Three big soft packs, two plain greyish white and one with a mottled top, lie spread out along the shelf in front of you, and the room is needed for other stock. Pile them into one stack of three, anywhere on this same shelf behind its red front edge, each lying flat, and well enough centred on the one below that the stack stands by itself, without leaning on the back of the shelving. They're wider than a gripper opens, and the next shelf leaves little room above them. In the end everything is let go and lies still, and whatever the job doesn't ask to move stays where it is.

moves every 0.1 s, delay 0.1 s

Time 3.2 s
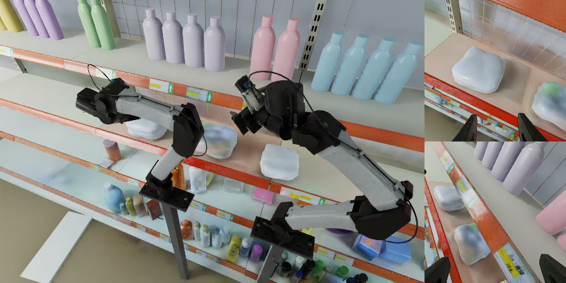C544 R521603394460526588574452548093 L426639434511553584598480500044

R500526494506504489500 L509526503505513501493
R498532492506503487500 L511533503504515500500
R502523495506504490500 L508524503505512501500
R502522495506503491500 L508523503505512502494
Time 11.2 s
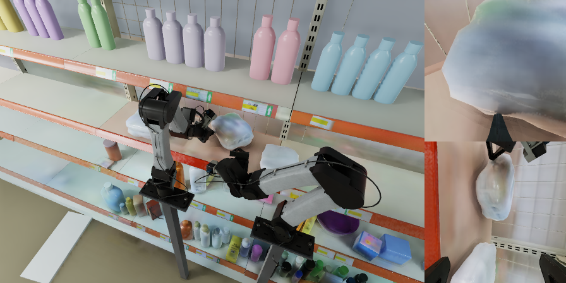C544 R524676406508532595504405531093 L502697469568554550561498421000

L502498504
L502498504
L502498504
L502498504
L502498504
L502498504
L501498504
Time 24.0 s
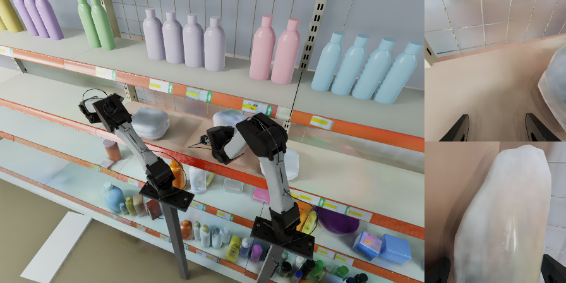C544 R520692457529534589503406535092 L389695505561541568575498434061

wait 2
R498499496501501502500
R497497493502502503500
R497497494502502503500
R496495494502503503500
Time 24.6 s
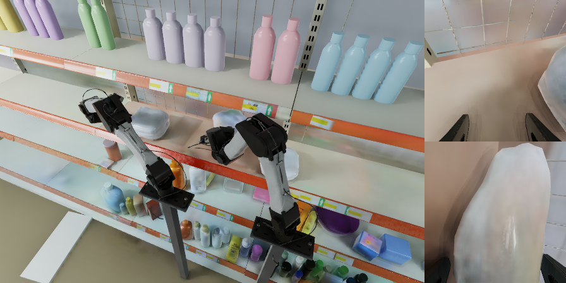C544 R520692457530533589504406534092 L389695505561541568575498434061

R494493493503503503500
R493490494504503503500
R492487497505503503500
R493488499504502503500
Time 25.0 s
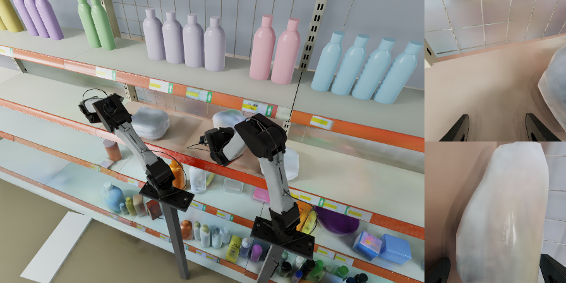C544 R520692455532532589506405532092 L389695505561541568575498434061

R494489500504501503500
R494489501503501503500
R493490501503500503500
R493490501503500503500
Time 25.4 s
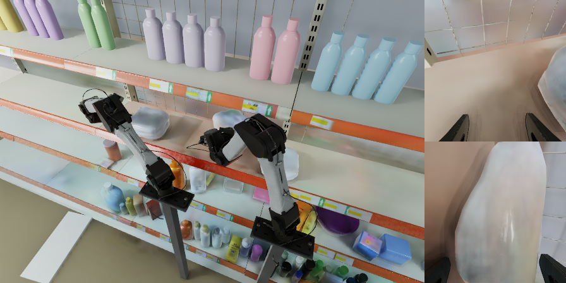C544 R520692455534532589507405531092 L389695505561541568575498434061

R492489501503500503500
R492489501503500503500
R492489501503500503500
R492489502503499503500
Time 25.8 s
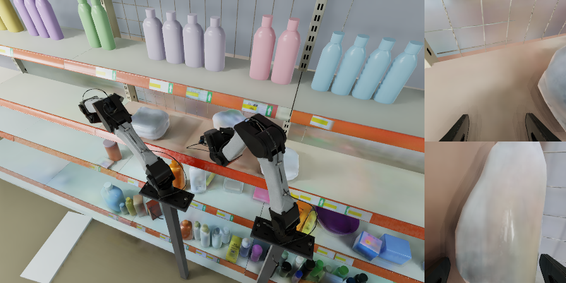C544 R520692454534532589507405531092 L389695505561541568575498434061

R492489502503499503500
R492489502503499503500
R492489502503499503500
R492489502503499503500
R492487503504499503500
R492485505504499504500
R494485508504499504500
R495485512505498504500
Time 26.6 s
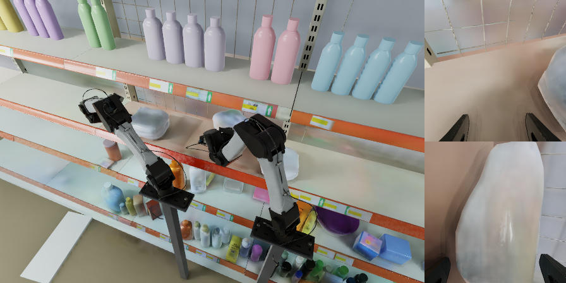C544 R520692454534531589507405530092 L389695505561541568575498434061

R495484516505498504500
R495486518503497503500
R497488519502497501500
R498488520502498501500
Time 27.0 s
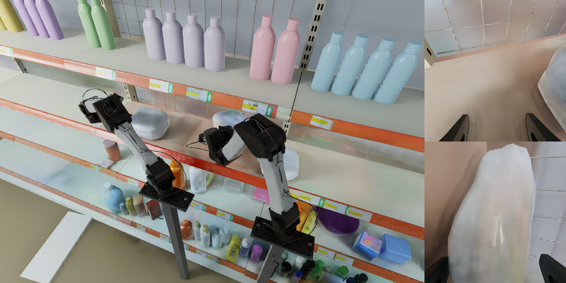C544 R519690456531530590509404528092 L389695505561541568575498434061

R499487521502499502500
R500486522503499502500
R502486523503500502500
R503485524504500502500
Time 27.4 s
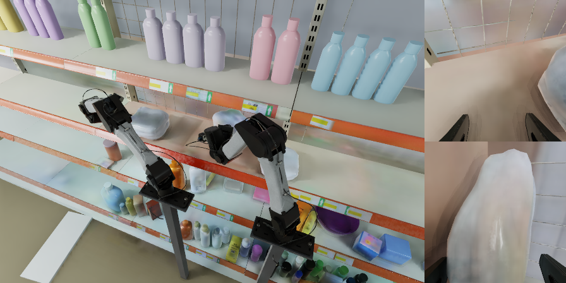C544 R518690457529531591508405530092 L389695505561541568575498434061

R503485523504501502500
R504485522504502502500
R505485521505502502500
R505485521505503503500
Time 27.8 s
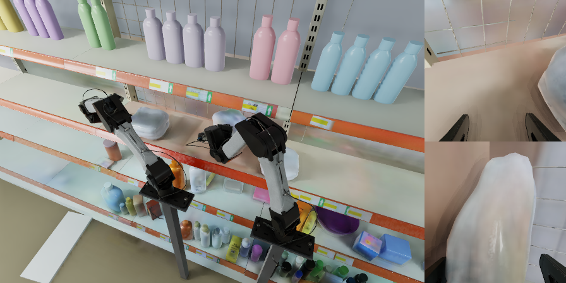C544 R517690458527532591507405531092 L389695505561541568575498434061

R506485520505503503500
R506485520505503503500
R506485520505503503500
R506485520505503503500
R506485520505503503500
R506485520505503503500
R506485520505503503500
R506485520505503503500
R506485520505503503500
R500500500500500500500
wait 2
R502499502
R502499502
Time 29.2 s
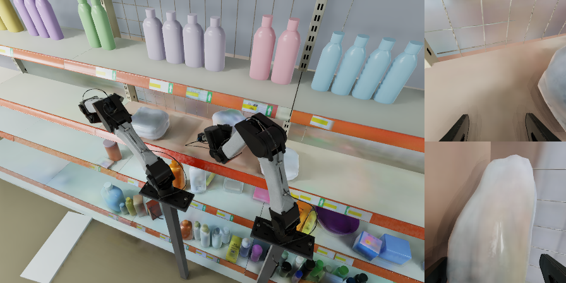C544 R517690458527532591507405532092 L389695505561541568575498434061

R502499499
R501500496501502501500
R502500495501503501500
R502502494502504501500
R503504494502504500500
R504504495501504500500
R504504497
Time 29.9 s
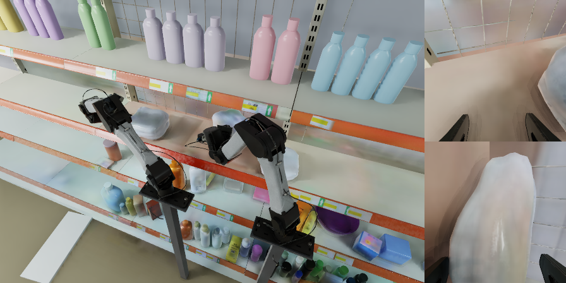C544 R517690457528531591508405530092 L389695505561541568575498434061

R503505498
R503505498
R503505498
R503505498
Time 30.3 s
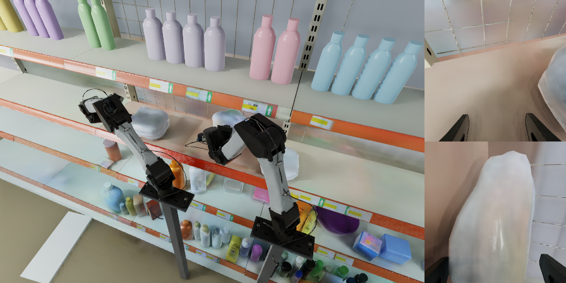C544 R517690457529531591509405529092 L389695505561541568575498434061

R503505498
R503505498
R503505498
R502505498
R502505499
R502505499
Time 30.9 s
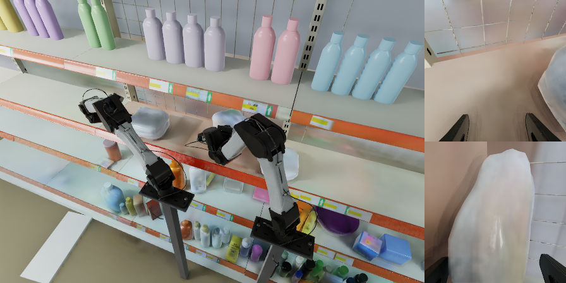C544 R517690456530530590510405529092 L389695505561541568575498434061

R501505499
R500507498
R500509498
R500510497
R500512497498499498500
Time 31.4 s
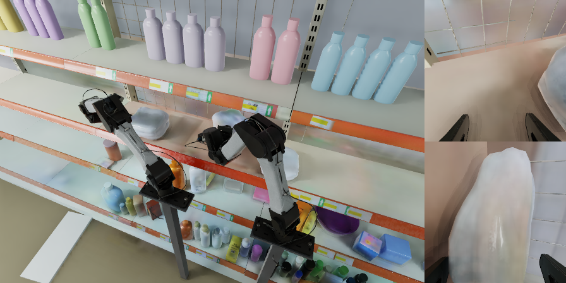C544 R518690456531530590509405529092 L389695505561541568575498434061

R499510500
R498509502
R499507506
R499506509499497499500
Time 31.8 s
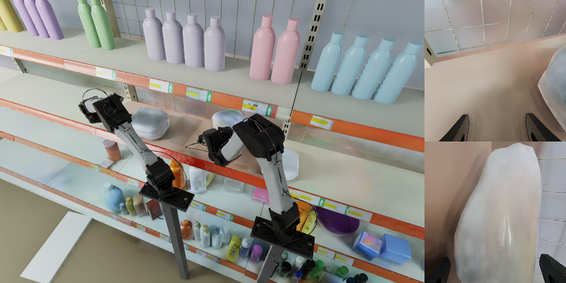C544 R518692456532530590509405529092 L389695505561541568575498434061

R499504512499497499500
R500503514499497499500
R499502515499496499500
R499502517499496499500
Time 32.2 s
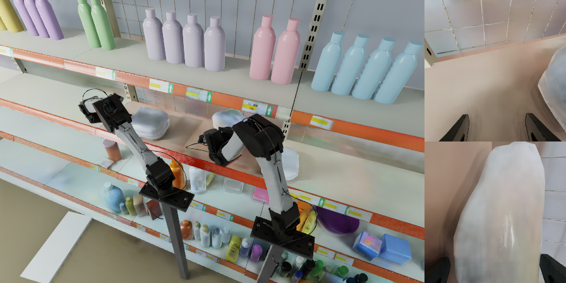C544 R519692456532530590508405529092 L389695505561541568575498434061

R500502518498497500500
R501502519499497500500
R502502521499497501500
R503502521
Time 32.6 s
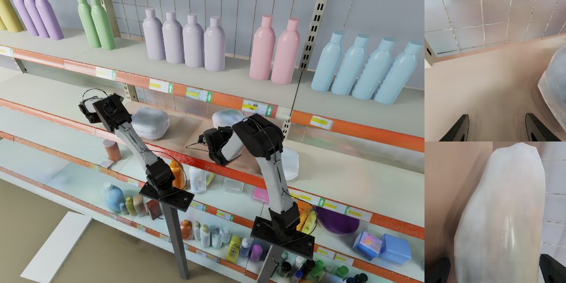C544 R519692457532530590506405529092 L389695505561541568575498434061

R503502521
R503502520
R503502520
R504502520
R504502520
R504502520
R503502520
R503502520
R504502520
R504502520
R503502520
R504502520
R504502520
R500500500500500500500
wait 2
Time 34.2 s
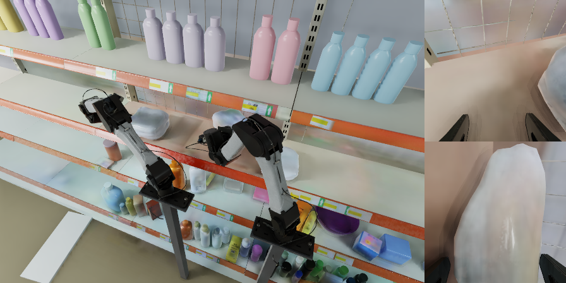C544 R518692457532530590506405530092 L389695505561541568575498434061

R501501502
R501501502
R502499504500499500460
R502497506500500500460
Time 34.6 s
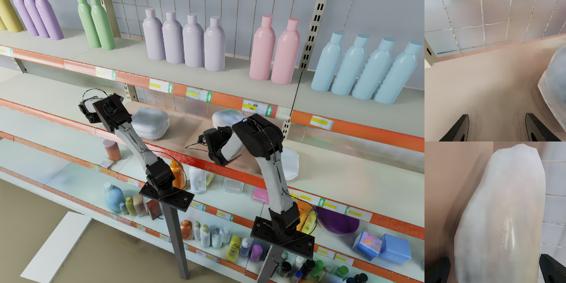C544 R518693457532530590505405530083 L389695505561541568575498434061

R502492509501500501460
R505492513501500502460
R504489512501500503460
R504488512501499504461
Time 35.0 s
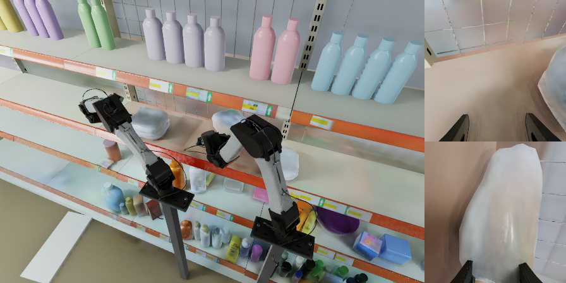C544 R517692454534529590503405530037 L389695505561541568575498434061

R504485512502499505467
R504483511502498505473
R505481510502498505478
R506479510502499506486
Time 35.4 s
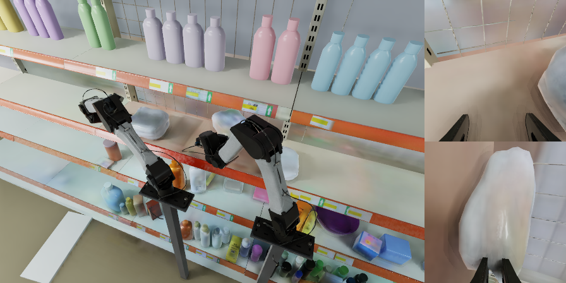C544 R515690452533528590502404529010 L389695505561541568575498434061

R507477509503500506500
R508474507504500506500
R506470504504500505500
R505466501505500505500
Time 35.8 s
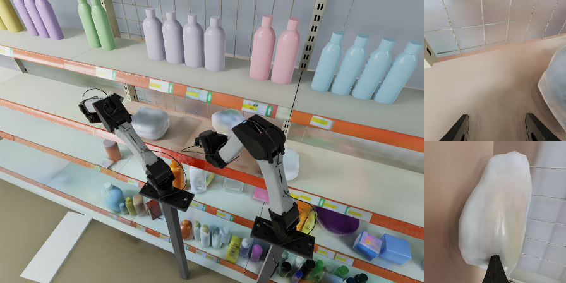C544 R515689451531530590503405530000 L389695505561541568575498434061

R504469502505501505500
R504475503505501504500
R503481503504501503500
R502484503503500503500
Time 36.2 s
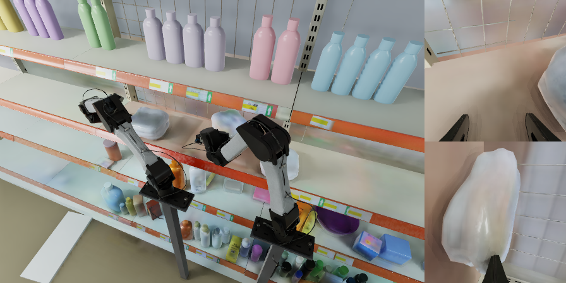C544 R516685451531528591504404529000 L389695505561541568575498434061

R500485503503499503500
R500485503503499503500
R500485503503499503500
R499485502503499503500
R499485502503499503500
R499488502502499502500
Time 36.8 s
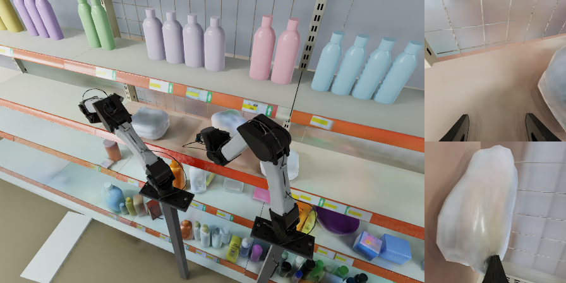C544 R516684451532528591505404527000 L389695505561541568575498434061

R499491502
R499492502
R499492502
R499492502
R499492502
R499492502
R499492501
R498494501
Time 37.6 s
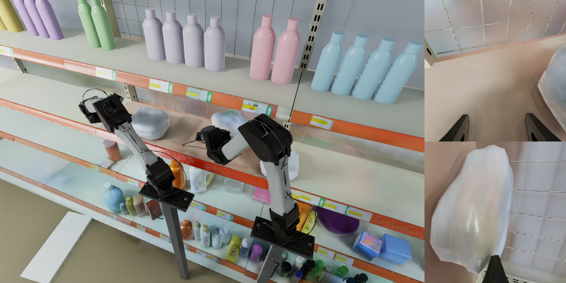C544 R517682452532527591506404526000 L389695505561541568575498434061

R498498501
R498500501
R498500501
R498500501
R498500501
R498500501
R498500501
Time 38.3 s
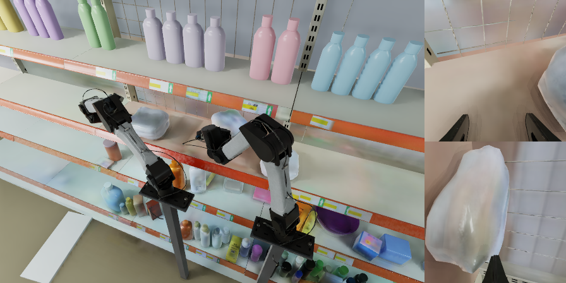C544 R517681452531527591507404526000 L389695505561541568575498434061

R498500500
hold
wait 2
R511502491499499501500
R522505482497498502500
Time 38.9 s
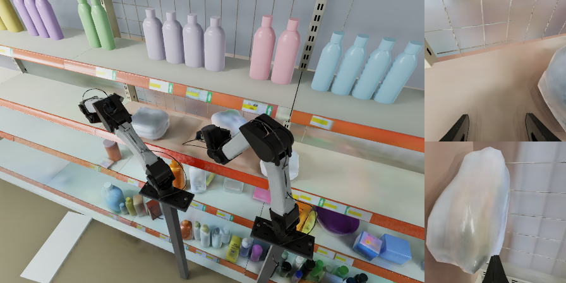C544 R517681452530527591507404526000 L389695505561541568575498434061

R525507481496499502500
R527510482496499502500
R528514481495498503500
R530521487494498503500
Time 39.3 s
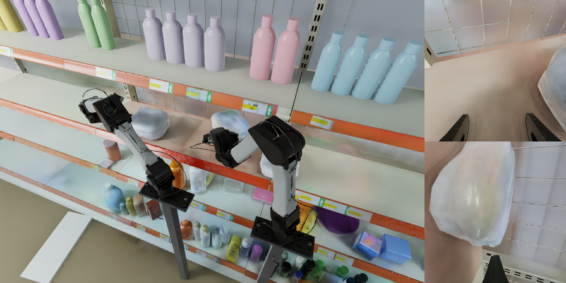C544 R525682446529531591507405530000 L389695505561541568575498434061

R525523496494498504500
R520528504493498503500
R517531507493498502500
R509532509493498501500
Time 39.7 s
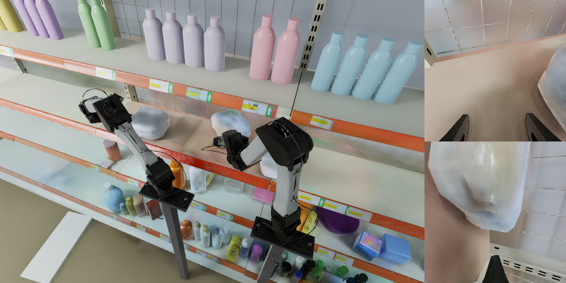C544 R535686445528535589511406533000 L389695505561541568575498434061

R503537508491497500500
R490530510492497499500
R481520514495498500500
R473512515
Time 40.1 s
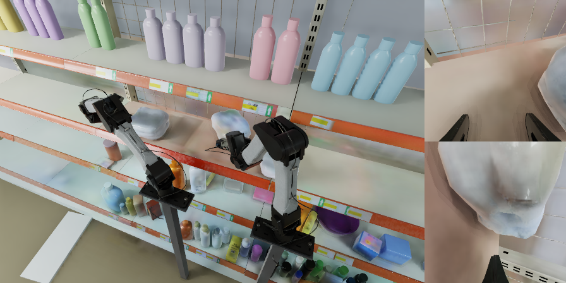C544 R537693448527540587511409539000 L389695505561541568575498434061

R470511511
R468512506
R470511504
R470511504
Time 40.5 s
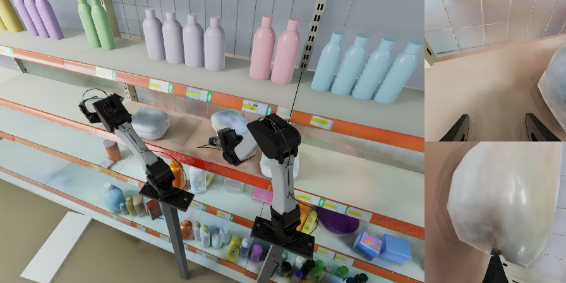C544 R528693452525542587510409541000 L389695505561541568575498434061

R468510505
R467510506
R468510506
R468510507
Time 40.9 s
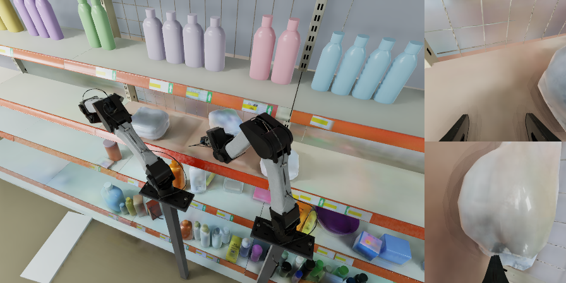C544 R518694453526542587510409541000 L389695505561541568575498434061

R468510508
R469510509
R470510510
R473510510
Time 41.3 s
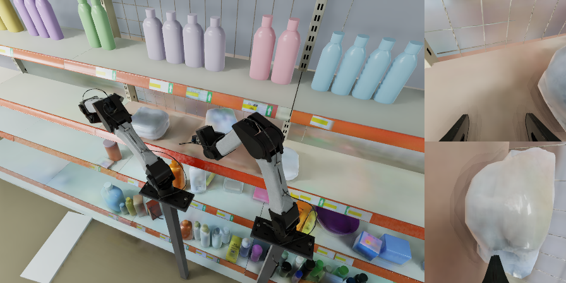C544 R509693456525542587510409541000 L389695505561541568575498434061

R474511511
R476511511
R477512512
R480509504502503500514
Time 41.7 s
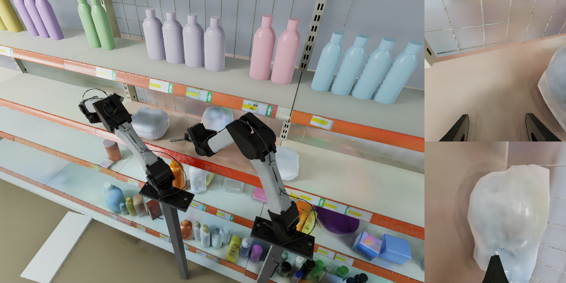C544 R500693459525542587510409541000 L389695505561541568575498434061

R483507496504504499509
R491508495503504499505
R493507491503504498513
R494506488504504497515
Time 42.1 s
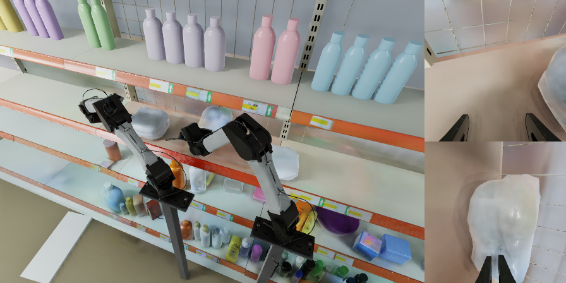C544 R496691459525540588511408538013 L389695505561541568575498434061

R495505488504504497530
R496505489503504498524
R500506491502504498534
R502505492502504498523
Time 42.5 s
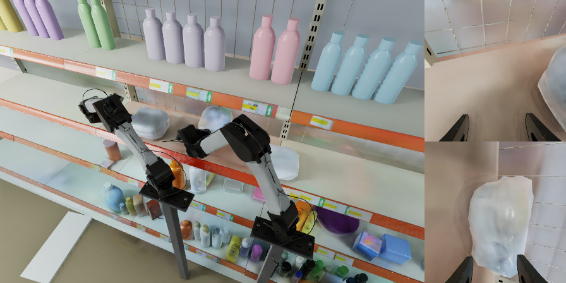C544 R494690457527536589510407535053 L389695505561541568575498434061

R501505491502503498533
R500504490503503498524
R500505491502503498511
R501505493501502498500
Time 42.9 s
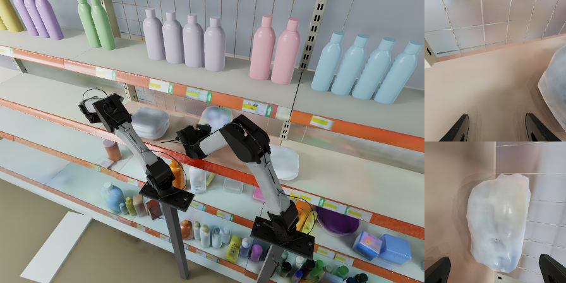C544 R494689456529534589510406533092 L389695505561541568575498434061

R502506494
R502507495
R502507495
R501506495
R501506495
R501506495
R501506495
R501506495
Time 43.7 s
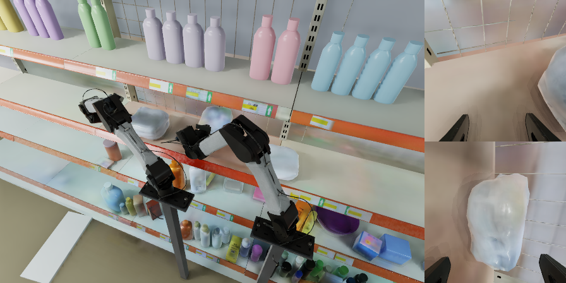C544 R494689456529534590510406532092 L389695505561541568575498434061

R501507495
R501507496
R501506498
R501506499
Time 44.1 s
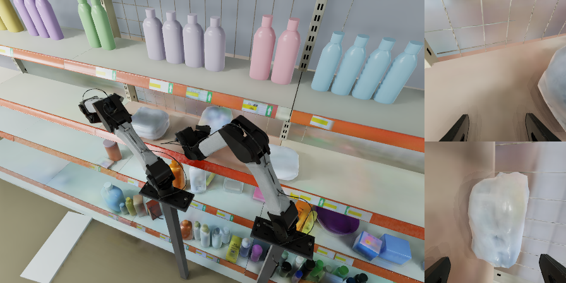C544 R494689455530533590509406532092 L389695505561541568575498434061

R501506499
R501506499
R501506499
R501506499
R501506499
R500505499
R500505500
R500505500
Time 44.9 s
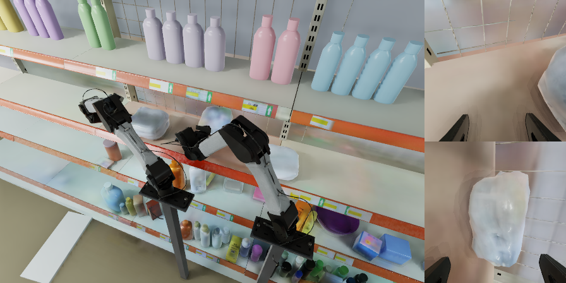C544 R494689455530533589509406531092 L389695505561541568575498434061

R500504500
R500505500
R500505500
R500505500
R500505500
R500505500
R500505500
R503510504
R507514509500501499500
R511517513
R514518516499501496500
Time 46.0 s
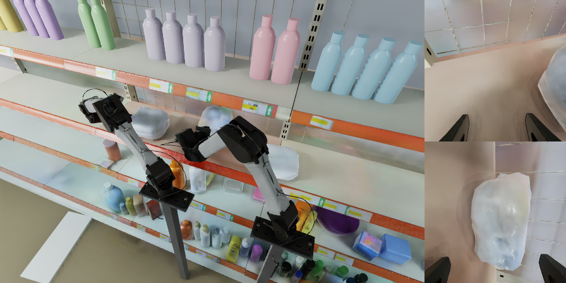C544 R493691456530532590512405529092 L389695505561541568575498434061

R516513522498501496500
R515511524497500495500
R511511521496499496500
R509511521496498496500
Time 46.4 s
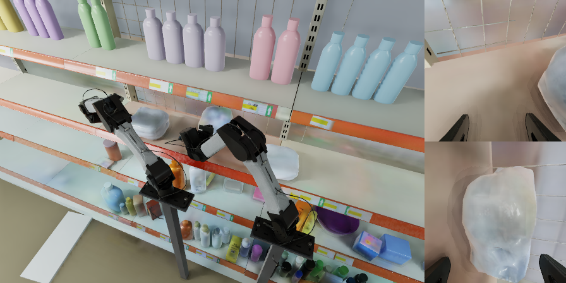C544 R497692461533529590512404526092 L389695505561541568575498434061

R506511519496497497500
R505511519496497497500
R505511518496498497500
R504511516496498497500
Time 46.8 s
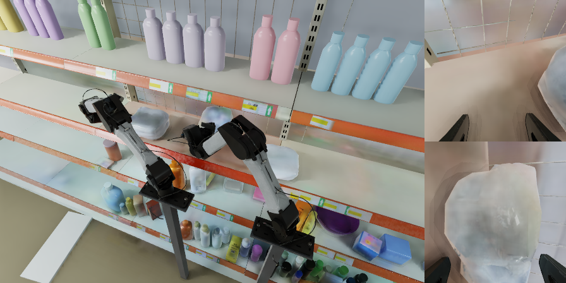C544 R500692465534528590511404526092 L389695505561541568575498434061

R503511515496497498500
R504511515496497498500
R504511516496498498500
R506510516496498499500
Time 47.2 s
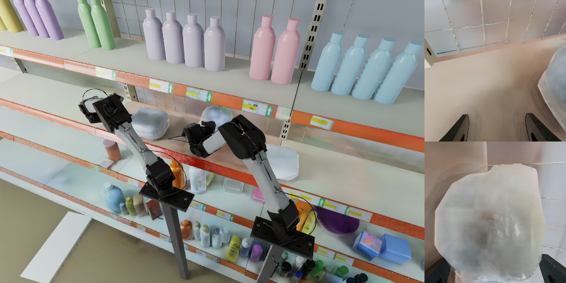C544 R500692467534528590510404526092 L389695505561541568575498434061

R506510515496498499500
R507510513496498499500
R507510513496499499500
R507510512496499499500
